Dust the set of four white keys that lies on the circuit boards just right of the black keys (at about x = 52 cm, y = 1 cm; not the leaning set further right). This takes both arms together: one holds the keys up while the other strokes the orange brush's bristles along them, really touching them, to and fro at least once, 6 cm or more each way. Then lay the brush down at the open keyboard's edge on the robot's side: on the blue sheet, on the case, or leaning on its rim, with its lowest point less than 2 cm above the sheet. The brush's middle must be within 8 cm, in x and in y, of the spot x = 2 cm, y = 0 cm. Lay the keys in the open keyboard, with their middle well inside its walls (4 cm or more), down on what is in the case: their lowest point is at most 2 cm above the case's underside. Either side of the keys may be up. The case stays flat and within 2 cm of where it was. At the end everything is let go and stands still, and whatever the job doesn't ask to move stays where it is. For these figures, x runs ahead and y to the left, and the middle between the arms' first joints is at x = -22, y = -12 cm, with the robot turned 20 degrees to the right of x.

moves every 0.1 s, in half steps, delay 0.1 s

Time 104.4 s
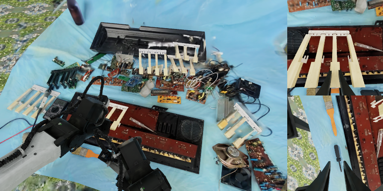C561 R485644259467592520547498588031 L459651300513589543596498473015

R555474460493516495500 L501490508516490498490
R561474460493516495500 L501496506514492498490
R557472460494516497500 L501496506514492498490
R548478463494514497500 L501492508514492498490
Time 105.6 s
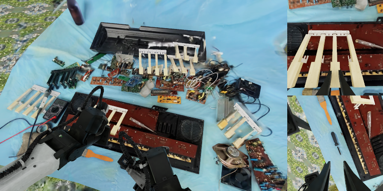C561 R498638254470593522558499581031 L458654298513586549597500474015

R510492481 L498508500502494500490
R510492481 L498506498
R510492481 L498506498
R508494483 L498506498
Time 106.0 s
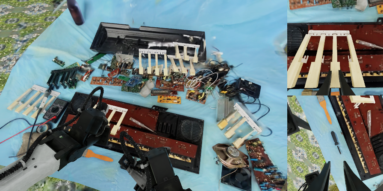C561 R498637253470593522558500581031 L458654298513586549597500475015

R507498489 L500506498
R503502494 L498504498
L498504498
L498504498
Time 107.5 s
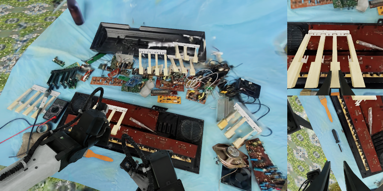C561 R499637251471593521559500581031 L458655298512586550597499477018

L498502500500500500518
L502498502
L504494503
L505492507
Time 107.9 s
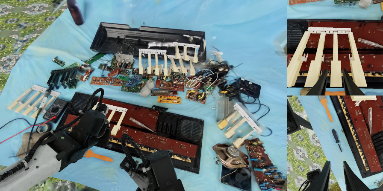C561 R499637251470593521559500581031 L458656297511587549597500477036

L504484503
L502478500
L501460492
L498442482
L491414479
L487396481506502497500
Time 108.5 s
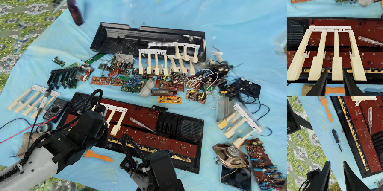C561 R499637251470593521559500581031 L456652294511587548597500477036

L478380487
L466380484
L466402484
L468424484
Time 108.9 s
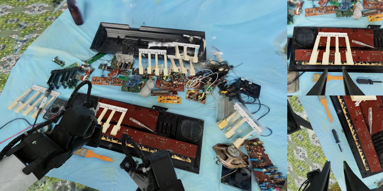C561 R499637251470593521559500581031 L453635294512585552598499479036

L482456484496506503500
L492472487498508500500
L501476492500508498500
L504474497503506496500
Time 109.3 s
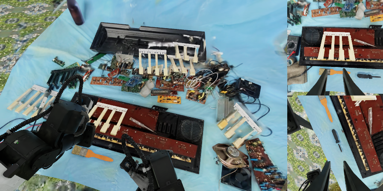C561 R499637251470593521559500581031 L450633292509587548598502479036

L504472499505506495500
L506470501505506493500
L506472503505506495500
L504480503503504496500
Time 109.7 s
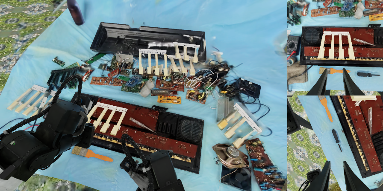C561 R499637251470593521559500581031 L450630292511586549597500478036

L502494500
L500502498
hold
hold
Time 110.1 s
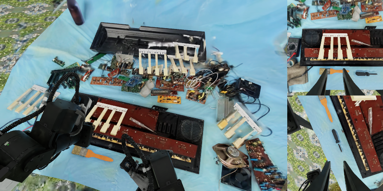C561 R499637251470593521559500581031 L451629292513586550597500476036

hold
hold
hold
hold
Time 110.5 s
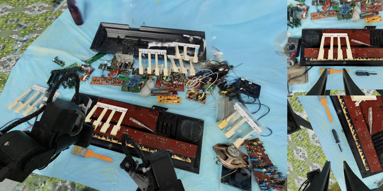C561 R499637251470593521559500581031 L451629292513586550597499476036

hold
hold
hold
hold
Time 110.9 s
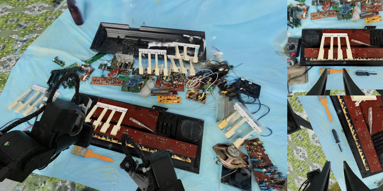C561 R499637251470593521559500581031 L451629292513586550597499476036

hold
hold
hold
hold
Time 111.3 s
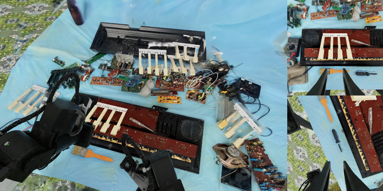C561 R499637251470593521559500581031 L451629292513586550597499476036

done
